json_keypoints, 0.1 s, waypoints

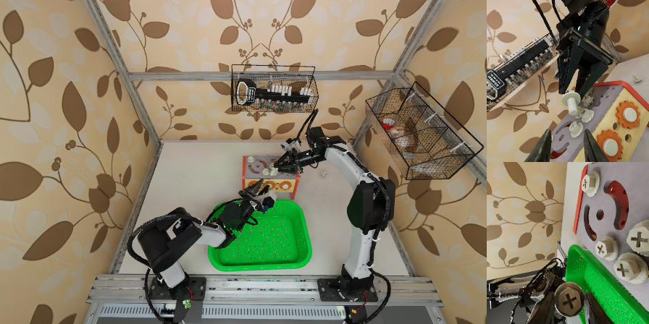R 391 -68 226, -8 92 -39, 10 -38 -92, 30. L 314 -10 219, 79 -59 16, -34 -65 -68, 33. Camera -112 57 875, 63 2 -77, 1 -100 -1
{"right": {"points": [400.2, -178.1, 272.4, 388.5, -58.3, 249.1, 393.6, -77.3, 202.9]}, "left": {"points": [218.4, 60.7, 199.4, 304.6, -26.9, 200.4, 322.8, 7.6, 236.6]}}

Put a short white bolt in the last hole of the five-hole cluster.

{"right": {"points": [384.3, -178.3, 299.9, 389.3, -74.3, 239.4, 397.1, -85.2, 224.6]}, "left": {"points": [218.2, 62.0, 196.1, 304.7, -25.4, 193.6, 324.0, 9.4, 230.4]}}
